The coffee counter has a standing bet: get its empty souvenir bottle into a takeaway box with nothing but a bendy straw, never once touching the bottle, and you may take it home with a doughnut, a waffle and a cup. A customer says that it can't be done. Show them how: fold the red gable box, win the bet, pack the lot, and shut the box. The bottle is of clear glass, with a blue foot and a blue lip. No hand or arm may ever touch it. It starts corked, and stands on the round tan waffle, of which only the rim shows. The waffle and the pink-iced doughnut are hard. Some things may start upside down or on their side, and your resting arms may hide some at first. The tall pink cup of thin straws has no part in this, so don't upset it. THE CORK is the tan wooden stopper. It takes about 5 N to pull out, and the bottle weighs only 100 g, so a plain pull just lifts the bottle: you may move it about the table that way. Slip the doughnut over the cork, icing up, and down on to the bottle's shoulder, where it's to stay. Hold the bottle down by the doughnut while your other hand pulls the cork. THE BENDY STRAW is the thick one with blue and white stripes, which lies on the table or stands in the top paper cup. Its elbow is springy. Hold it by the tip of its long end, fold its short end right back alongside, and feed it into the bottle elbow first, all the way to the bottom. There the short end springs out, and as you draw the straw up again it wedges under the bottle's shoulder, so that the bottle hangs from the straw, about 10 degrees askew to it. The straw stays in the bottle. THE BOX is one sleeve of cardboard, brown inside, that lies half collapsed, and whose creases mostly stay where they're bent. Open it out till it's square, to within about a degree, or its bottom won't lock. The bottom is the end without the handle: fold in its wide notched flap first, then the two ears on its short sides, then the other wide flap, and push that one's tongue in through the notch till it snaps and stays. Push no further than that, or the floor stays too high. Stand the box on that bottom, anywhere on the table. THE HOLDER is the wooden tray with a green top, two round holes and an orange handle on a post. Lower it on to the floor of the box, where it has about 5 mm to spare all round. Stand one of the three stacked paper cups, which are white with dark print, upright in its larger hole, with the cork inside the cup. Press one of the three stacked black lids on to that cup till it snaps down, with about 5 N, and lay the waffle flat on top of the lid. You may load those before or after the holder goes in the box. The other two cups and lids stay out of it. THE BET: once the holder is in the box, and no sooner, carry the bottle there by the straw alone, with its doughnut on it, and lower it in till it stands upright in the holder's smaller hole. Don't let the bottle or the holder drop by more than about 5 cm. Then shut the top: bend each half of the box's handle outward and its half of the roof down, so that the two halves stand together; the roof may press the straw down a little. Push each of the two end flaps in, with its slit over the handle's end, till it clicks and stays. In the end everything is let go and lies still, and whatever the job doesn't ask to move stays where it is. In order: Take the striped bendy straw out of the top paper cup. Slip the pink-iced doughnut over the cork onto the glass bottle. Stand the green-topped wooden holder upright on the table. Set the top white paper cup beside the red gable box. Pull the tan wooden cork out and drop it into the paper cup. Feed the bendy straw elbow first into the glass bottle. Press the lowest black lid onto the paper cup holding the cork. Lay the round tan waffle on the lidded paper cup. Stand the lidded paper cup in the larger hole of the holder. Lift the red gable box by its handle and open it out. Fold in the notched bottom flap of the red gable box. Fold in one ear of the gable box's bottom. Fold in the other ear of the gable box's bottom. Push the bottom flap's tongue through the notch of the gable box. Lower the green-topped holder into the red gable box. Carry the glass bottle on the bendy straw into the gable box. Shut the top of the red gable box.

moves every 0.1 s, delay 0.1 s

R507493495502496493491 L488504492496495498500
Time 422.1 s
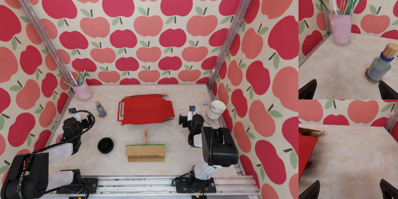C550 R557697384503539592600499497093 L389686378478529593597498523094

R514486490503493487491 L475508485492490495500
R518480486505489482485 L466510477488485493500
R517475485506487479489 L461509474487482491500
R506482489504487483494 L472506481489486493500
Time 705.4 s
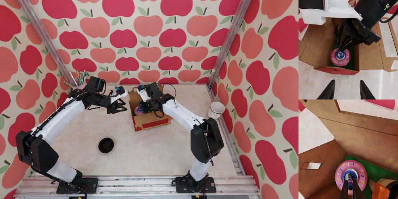C550 R483670381451575545581519556006 L462656372575562523529501404037

R498513504
R498513504
R498512504
R498513504
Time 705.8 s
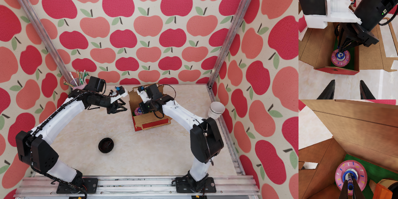C550 R483672381451575545581519556006 L462656372575562523529501404037

R498514504
R498514504
R498512504
R498509504
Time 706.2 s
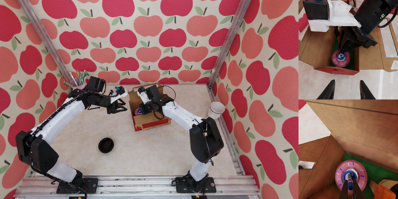C550 R483674381451575545580519556006 L462656372575562523529501404037

R498508504
R498509504
R498509503
R499509503
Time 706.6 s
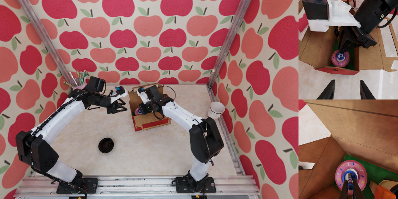C550 R483674381451574545580519556006 L462656372575562523529501404037

R499510503
R499510503
R499510503
R499509503
R499509503
R499509503
R499509503
R499509503
R499509503
R499509503
R499509503
R499507502
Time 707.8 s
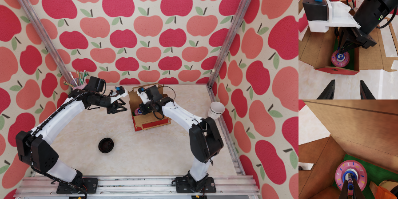C550 R482675382451574545580519556006 L462656372575562523529501404037

R499506501
R500505500
R499504499
R499504499
R500504499
R500504499
R500504499
R499504499500499499514
R500504499500499499512
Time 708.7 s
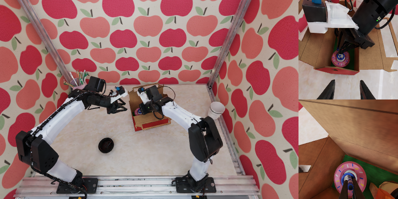C550 R482675382451574545580519556007 L462656372575562523529501404037

R500504499499499499509
R501506497
R502507497498500497500
R502507497498500497500
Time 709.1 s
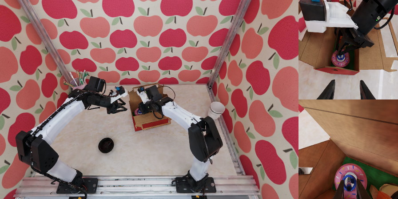C550 R482675383450573546580519557018 L462656372575562523529501404037

R502507497498500497500
R502507497498500497500
R504492494499500498500
R505477490500500499500
R507463487501500499500
R506462489
R512456482
R518458476
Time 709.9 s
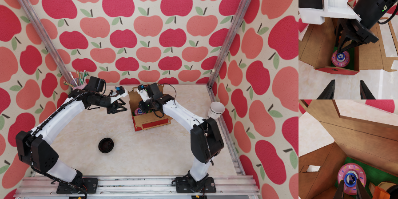C550 R482668382449572547580519557018 L462656372575562523529501404037

R520465473
R524465471500500499500
R528467468
R529472469
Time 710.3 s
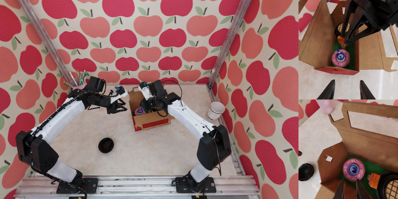C550 R486658376448571548579519558018 L462656372575562523529501404037

R537484474501497499495 L499495510501501499500
R542497479503494500495 L498490520502501497500
R548507482504493500500 L497485529502502495500
R531505485503493501500 L499486520502503495500
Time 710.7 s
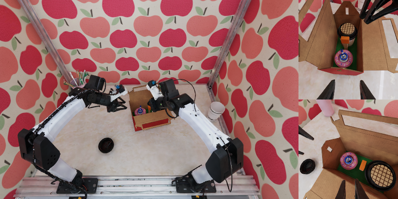C550 R498652372447568551579518558013 L462655376575561525530501405037

R526499487506491502500 L500483521502505494500
R527498488509489504500 L500480523502506493500
R535501487510489505500 L499475533503506492500
R527499488508491504500 L499482523502505494500
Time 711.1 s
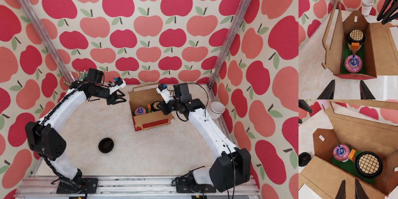C550 R511655370444565551577516562013 L461651387578557526529502404037

R522497487510489504494 L509487515501505495500
R523499486511488505494 L519490511500505495500
R533504484512489506500 L525489516500505495500
R523501486509491504500 L520492511500504496500
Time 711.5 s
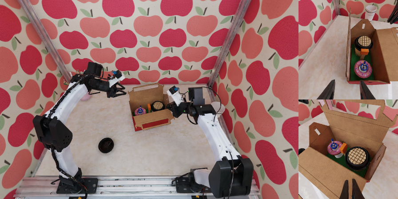C550 R523657369440558555573514567005 L461648396581553526528504404037

R517502482511489505496 L526495505499503496500
R517505479513487506500 L530498500498502497500
R525512476513488508500 L536496503499502497500
R520518473515488509500 L538497507
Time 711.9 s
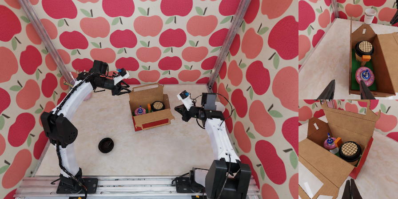C550 R534660366435550558570509571000 L468648398583551523526503403037

R508522468516486510500 L535498511
R500523466516486510500 L530498512
R487520469517486510500 L519497510501498500464
R475518473518486510500 L510496507501498500464
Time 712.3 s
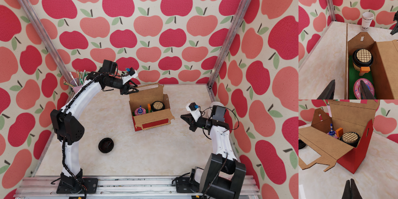C550 R541670359428538558564505576000 L479649400584551521523501403026

R475512479514489508500 L504496504502498500485
R470502496508492506500 L504496502
R467493512503495505500 L503496502
R471493513500497505500 L503496502
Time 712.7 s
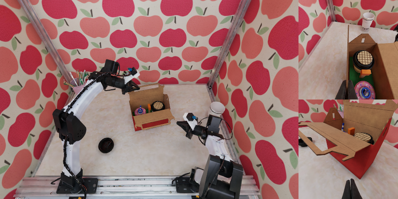C550 R534676355421526555556497583000 L480649400584551521524501403003

R480485513498502504500 L503496502
R487474511498504503500 L503496502
R491475508497504502500 L502496502
R493467512497503501500 L504497495
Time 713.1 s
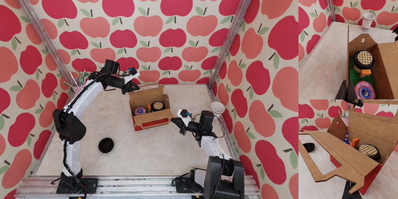C550 R526672358418522553553496585000 L480649400584551521524501403003

R496465517495504501500 L506498488
R495468526492503501500 L507502482501499500498
R493478531489503502500 L508504477
R495494523487503502500 L506504484
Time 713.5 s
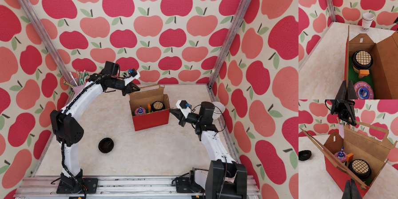C550 R524658365418519554553492584000 L481649397584550522524502403003

R494501525488503501500 L506506485
R492499530490503501500 L506509485500499500498
R493497527492503500500 L505508487
R511500520494503500500 L505508490
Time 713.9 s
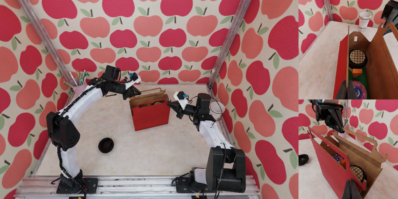C550 R522656374418521553553498584000 L482652392584550521524500403003

R529500512495503500500 L504508492
R537501510495502500500 L504509491
R534508515493500498500 L503505495
R524515518491498496500 L502500498503498501498
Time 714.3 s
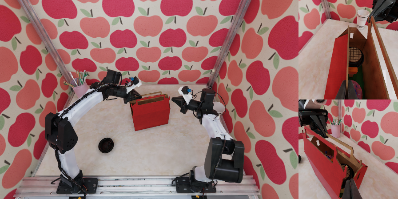C550 R531655381421523557558497582000 L483656389584550520524499403003

R515517515490497496500 L502496500503498501498
R507521518489497494500 L501496500503498501514
R502523521488498493500 L501496500503498500509
R499518516489499494500 L501496499502498500506
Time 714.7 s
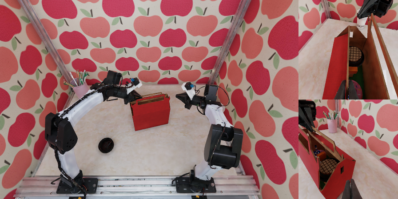C550 R537658390422529555556496583000 L484657389584551521524499403009

R499516505490500496500 L499481497
R496512494491500498500 L497464496
R496507493493500499500 L484460493503500500521
R497505494494500499500 L471464489503500500521
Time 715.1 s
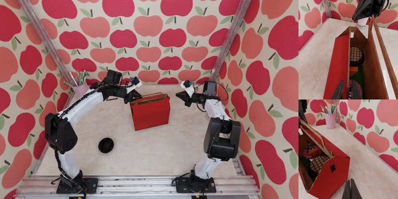C550 R538661394423534553556497583000 L483653389584550522525500403016

R497504495494500500500 L459477483500501501512
R497504495494500500500 L464483483
R497504495494500500500 L477488470499503499508
R497504495494500500500 L490493459497504499508
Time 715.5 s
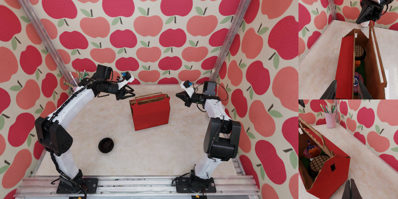C550 R538661394423534553556497583000 L473647389582551526529502404034

R497504495494500500500 L494495456497504498505
R497504495494500500500 L498490465499504498500
R497503495493501500500 L503490470499504497500
R497503496494501500500 L507492475499503497500
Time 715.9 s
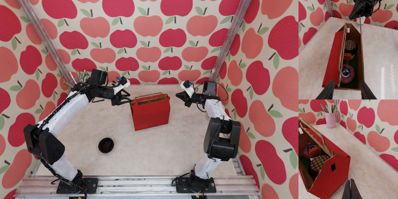C550 R538661394423535553556497583000 L469647380582552524528500404040

R497503496495500500500 L507496476498503497500
R497502496495500501500 L507494479499502497500
R497502496495500501500 L506491483500502497500
R497502496495500501500 L506490485501501497500
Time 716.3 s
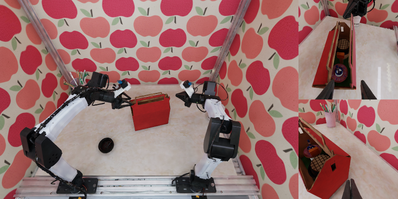C550 R537662394423536553556497583000 L471648374583552521527496404040

R497502496495500501500 L505491486
R497502496495500501500 L505493485500501498500
R497502496495500501500 L504493488
R497502496495500501500 L502493491
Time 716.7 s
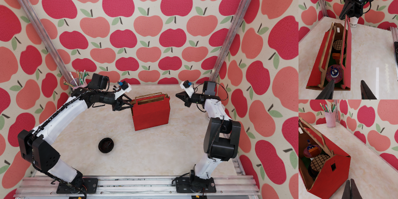C550 R537662394423536553556497583000 L472647371583552520526495404040

R497502496495500501500 L501494494
R498502496496500501500 L500494495
R499501497497500500500 L500493495
L500493495
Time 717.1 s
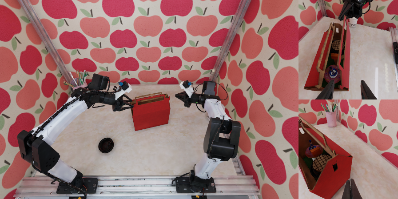C550 R537662393423536552556500583000 L473647370584551519526494404040

L500493495
L500493495
L500493495
L501494495
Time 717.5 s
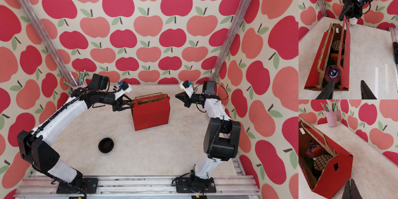C550 R537662393423537551556501583000 L473647370584551519526495404040

L501497496
L501500498
hold
hold
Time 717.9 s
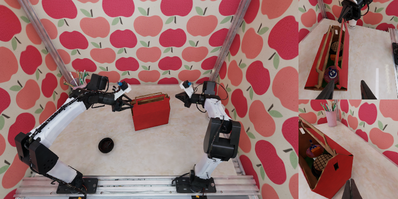C550 R537662393423538551556502583000 L473645369584550520525496403040

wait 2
L501501507494501499500
L501501513488502497500
L507502517485502497500
L512505517483503496500
L522508511486502497500
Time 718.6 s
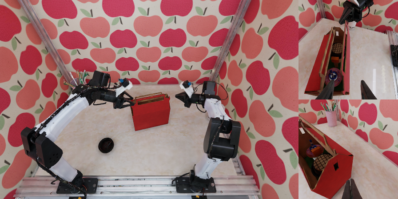C550 R537662393423538551556501583000 L475645373585550516524489404040

L531507508489502498500
L535506506493502498500
L538504507496502498500
L524503509498500499461
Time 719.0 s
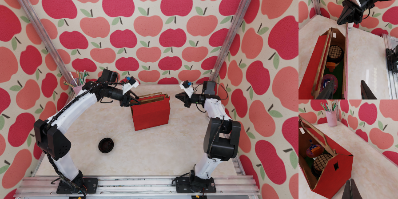C550 R537662393423538551556501583000 L483648375586550509522479405040

L512502511499498500461
L504500510500498500482
L503500508
L502500508
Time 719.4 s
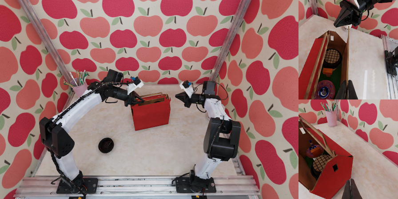C550 R537662393423538551556501583000 L487649375586550508522478405003

L502500508
L502500508
L503500507
L503499507
L503499506
L500504514508499501498
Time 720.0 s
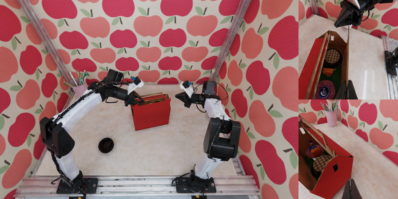C550 R537662393423538551556501583000 L487649375586550508522477405003

L498508521514499503498
L497515525520499504498
L497522527524500505498
L497520521519500504498
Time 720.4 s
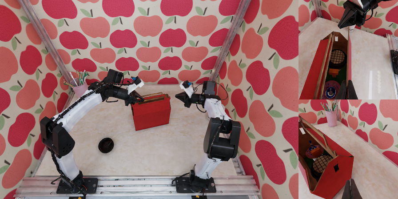C550 R537662393423538551556501583000 L487650379585550514523487404003

L499514512512500504498
L499507506506500502514
L499504504504500502509
L499504503503500502506
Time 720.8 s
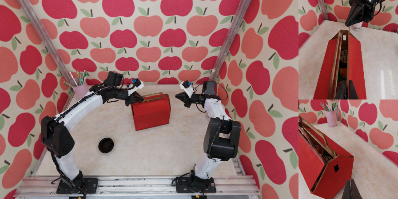C550 R537662393423538551556501583000 L486653383584550520524498403009

L499504502
L499504501
L499504501
L499504501
L499494501
L499483501
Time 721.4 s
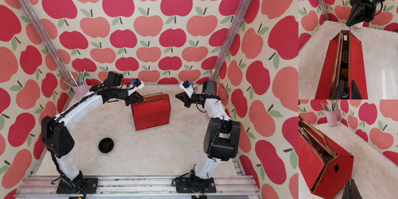C550 R537662393423538551556501583000 L486653384584550521524499403012

L508480507501501503532
L517482512500501504532
L528500513497500505520
L533516511494500506500
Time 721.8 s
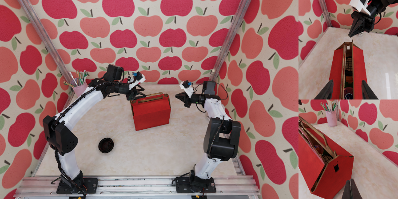C550 R537662393423538551556501583000 L490643387585548523523505403043

L530528508494499506500
L524530508495498504500
L512534505496497503500
L506533506498497502500
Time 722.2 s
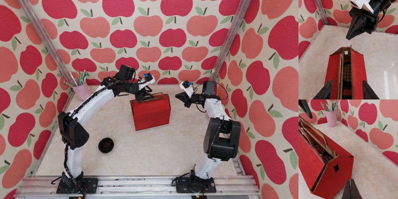C550 R537662393423538551556501583000 L500649388583552519521502402045

L502528506498498501500
L501521505
L501517505
L500520502
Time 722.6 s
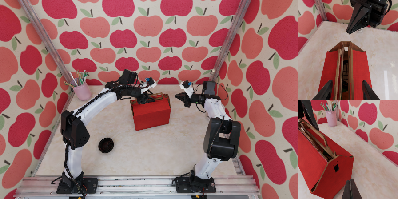C550 R537662393423538551556501583000 L501657389582553519522501403045

L499515501
L499511500
L499509500
L498510500
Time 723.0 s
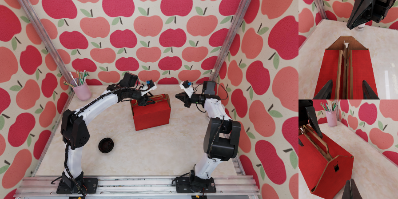C550 R537662393423538551556501583000 L502662390583553519522501403045

L497509499
L497506499
L498503498
L498501498499499501460
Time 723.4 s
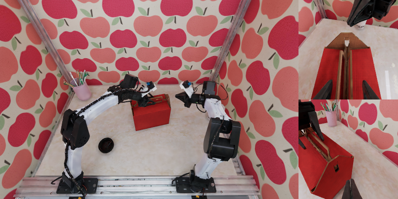C550 R537662393423538551556501583000 L502664390583553520522501403045

L497500498499499501460
L497500499499499501476
L497504497498500502495
L497503498
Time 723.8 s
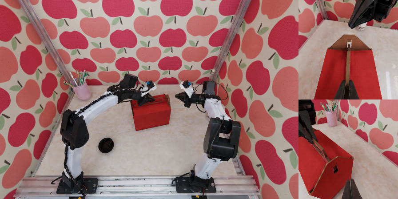C550 R537662393423538551556501583000 L502663390583552521523502403006

L497503499
L497501499
L497500499
L497500499
L498500499
L498501499
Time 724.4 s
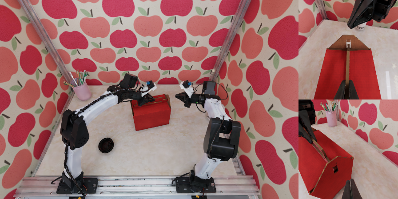C550 R537662393423538551556501583000 L502663390583552520523502403005

L498501499
L498501499
L499501499
L499502498
L499505499
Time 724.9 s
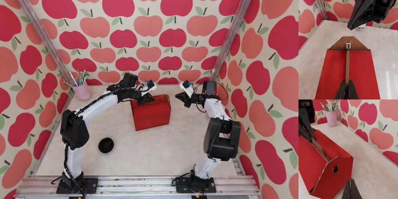C550 R537662393423538551556501583000 L502661390583552520523502403005

L499506499
L499506499
L499506499
L499506499
L499506499
L499506499
L499506499
L499506499
L499506499
L499506499
L499506499
L499506499
L499506499
L499505499
L499505499
L499505499
L499505499
L499505499499500501520
L499505499499500501520
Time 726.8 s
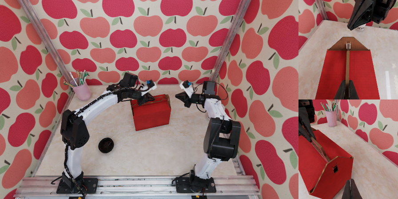C550 R537662393423538551556501583000 L502661390583553520523502403007

L500504499499500500516
L501498502
L502496503503500498500
L502496503503500498500
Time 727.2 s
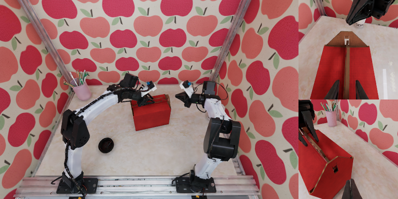C550 R537662393423538551556501583000 L501664389581555518523499403024

L502496503503500498524
L502496503503500498524
L502495503503500498513
L503494504504500497500
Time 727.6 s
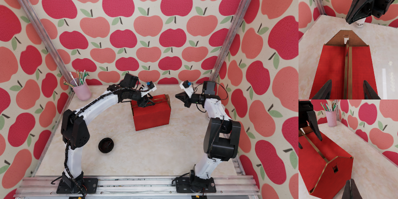C550 R537662393423538551556501583000 L501664389581556518523498403047

L503494504504500497500
L503494504504500497500
L499479502504500497500
L496463500505500497500
L480450495506500496500
L465437491508500495500
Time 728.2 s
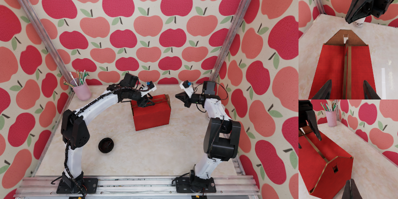C550 R537662393423538551556501583000 L500663388581557518523498403047

L453444488508500495500
L450451484508501495500
L453465481506503496500
L469478484505504496500
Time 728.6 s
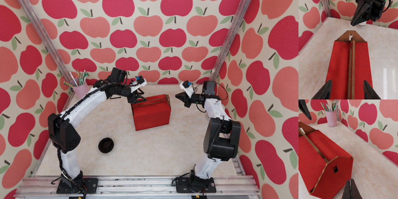C550 R537662393423538551556501583000 L486652387581555522526501403047

L469483485504504497500
L466482483505504497500
L459477482505504496500
L468473484506503496500
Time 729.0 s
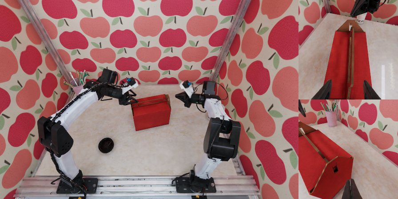C550 R537662393423538551556501583000 L475653384580556521526499403047

L471479481507497494481
L471489477507492493481
L477491481507492493489
L482486493510486491479
